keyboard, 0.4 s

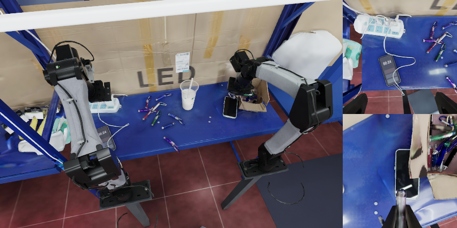R 312 666 655, 4 93 36, 97 6 -24, 13. L -285 506 474, -7 87 48, 99 -1 17, 92. Camera 815, 0 79 62, 100 1 0

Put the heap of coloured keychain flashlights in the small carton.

R> d39 f4 w24 i2 e3 l1 x13
